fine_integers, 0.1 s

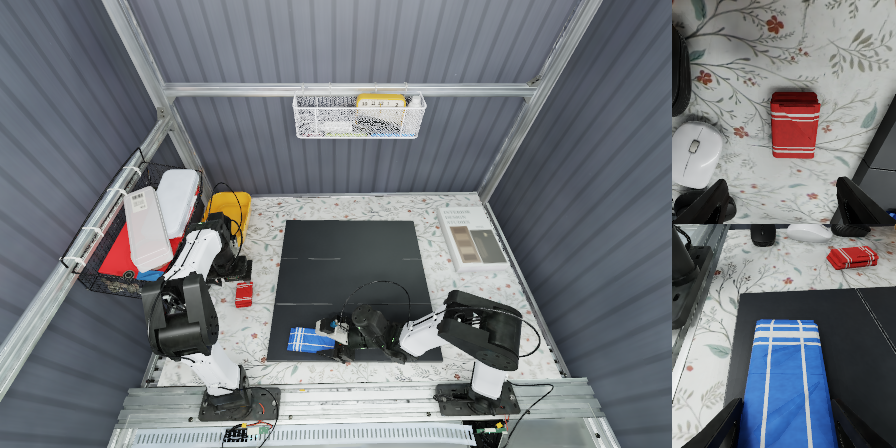R 147 95 39, 10 86 -50, 99 -11 1, 61. L 307 363 94, 0 4 -100, 12 -99 -4, 78. Camera -113 67 887, 63 -2 -78, -2 -100 1
14741,9524,3893,-16806,-15097,-9841,6149,30746,36331,9390,-30921,-1831,-59,7793

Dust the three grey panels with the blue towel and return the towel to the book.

13996,5680,3721,-16730,-15334,-9628,5471,30738,36336,9378,-30920,-1832,-53,7836
